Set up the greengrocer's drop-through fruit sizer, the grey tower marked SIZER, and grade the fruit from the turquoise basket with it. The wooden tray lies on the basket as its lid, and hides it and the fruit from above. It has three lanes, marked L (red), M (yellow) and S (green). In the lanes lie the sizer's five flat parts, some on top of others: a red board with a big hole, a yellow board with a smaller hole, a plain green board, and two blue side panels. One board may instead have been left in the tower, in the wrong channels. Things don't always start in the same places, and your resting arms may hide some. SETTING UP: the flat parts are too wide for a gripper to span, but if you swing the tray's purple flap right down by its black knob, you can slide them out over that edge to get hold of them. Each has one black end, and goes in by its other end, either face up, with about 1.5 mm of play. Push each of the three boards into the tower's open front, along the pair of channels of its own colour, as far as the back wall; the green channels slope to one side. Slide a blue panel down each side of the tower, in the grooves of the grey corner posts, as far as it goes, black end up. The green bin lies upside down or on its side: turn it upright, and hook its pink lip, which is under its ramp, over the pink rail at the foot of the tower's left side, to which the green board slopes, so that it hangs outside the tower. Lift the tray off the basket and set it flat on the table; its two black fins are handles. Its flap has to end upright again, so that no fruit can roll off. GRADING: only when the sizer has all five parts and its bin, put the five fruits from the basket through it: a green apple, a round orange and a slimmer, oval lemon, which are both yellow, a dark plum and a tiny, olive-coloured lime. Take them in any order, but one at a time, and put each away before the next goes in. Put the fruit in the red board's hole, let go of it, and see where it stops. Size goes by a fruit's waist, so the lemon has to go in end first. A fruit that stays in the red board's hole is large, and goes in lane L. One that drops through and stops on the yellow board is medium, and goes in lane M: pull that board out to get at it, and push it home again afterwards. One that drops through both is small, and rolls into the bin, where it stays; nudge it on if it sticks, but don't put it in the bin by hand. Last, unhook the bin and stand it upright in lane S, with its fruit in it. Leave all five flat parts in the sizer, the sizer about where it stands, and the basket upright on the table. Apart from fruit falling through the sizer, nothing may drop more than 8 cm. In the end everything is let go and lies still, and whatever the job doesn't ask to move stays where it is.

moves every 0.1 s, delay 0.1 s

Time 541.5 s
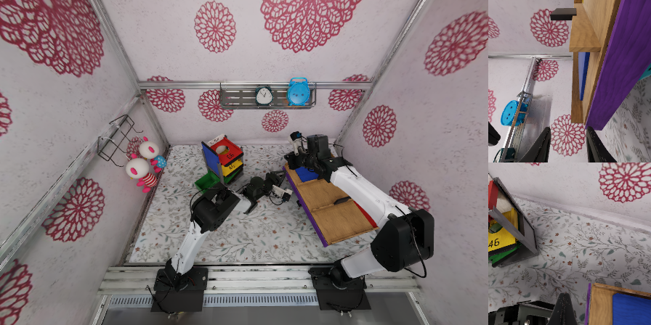C550 R554644378456560567587511547000 L556666370580495560503600504039

R540502501491499496500 L506517498497501504500
R540506502490499495500 L506515498497501503500
R540508501489500495500 L506513498498501503500
R540506501490500496500 L506512498498501502500
R540504501490500496500 L505507499
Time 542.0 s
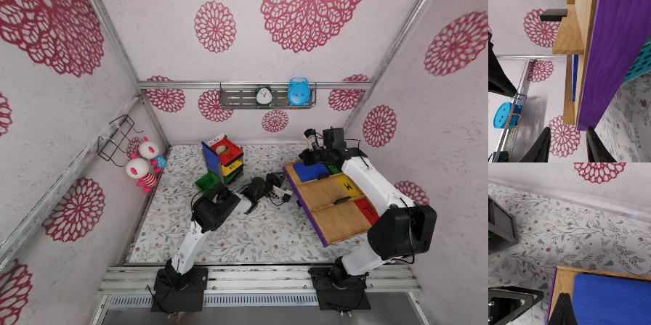C550 R572647381464571561590511541000 L557670370580499559500600501039

R540504500490499496500 L503502500
R540504501490499496500
R540505500490499496500 L500497501
R540506499489500496500 L499498500
R540506498489500496500
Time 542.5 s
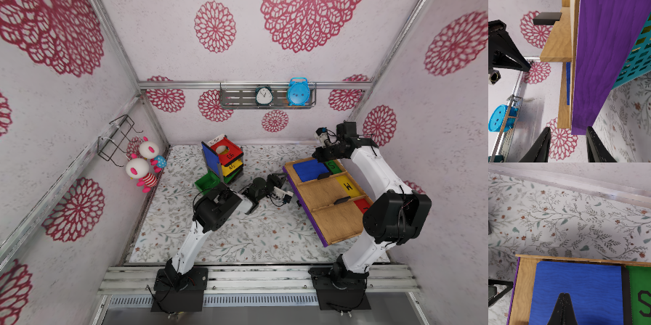C550 R590651385471580552593510535000 L558671370581501559499600500039

R540506498489500496500
R542507498489501496500
R543509498488501495500
R543511497487502495500
R539511495487501495500
